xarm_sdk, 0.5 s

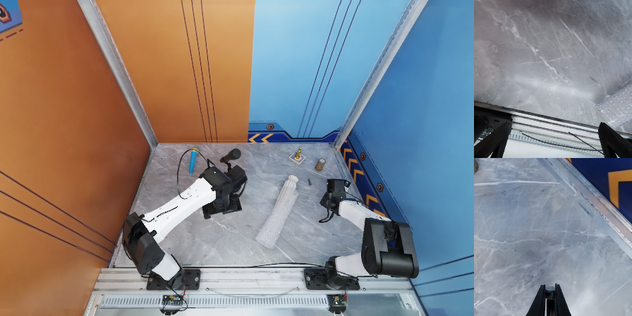R 304 -399 58, 42 -42 -80, -65 -76 6, 12. L 202 117 191, 8 2 -100, 26 -97 0, 92. Camera -133 58 909, 65 0 -76, 0 -100 0
right.set_servo_cartesian([304.2, -399.4, 57.8, 175.8, -36.5, -37.9])
right.set_gripper_position(108)
left.set_servo_cartesian([201.6, 117.0, 190.7, -179.9, -4.7, 15.0])
left.set_gripper_position(847)

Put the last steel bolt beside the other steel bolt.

right.set_servo_cartesian([409.9, -350.7, 47.0, 180.2, -40.8, -12.1])
right.set_gripper_position(0)
left.set_servo_cartesian([201.5, 117.1, 190.7, -179.8, -4.7, 15.1])
left.set_gripper_position(848)
